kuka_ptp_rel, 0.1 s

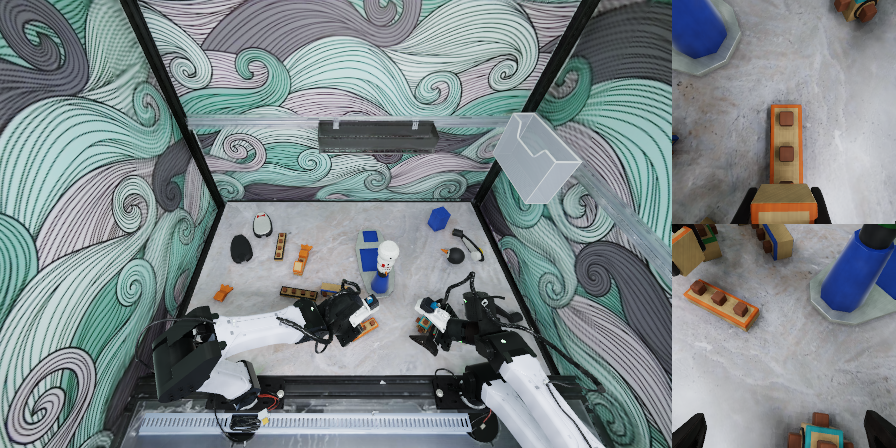R joints 10 32 17 -37 -34 -38, 165 -181 84, 42 63 -65, 85 -53 4, 95. L joints -61 80 43 -19 -1 -1, 160 4 74, 28 -49 -83, -86 -50 0, 31. Camera -138 68 869, 66 -1 -75, 0 -100 0

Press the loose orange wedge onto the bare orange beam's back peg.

R: PTP_REL {A1 -0.39, A2 -0.02, A3 0.02, A4 -0.26, A5 -0.28, A6 -0.18}
L: PTP_REL {A1 -0.43, A2 0.42, A3 -1.00, A4 1.59, A5 -0.70, A6 -0.13}
L: GRIP(0.0)
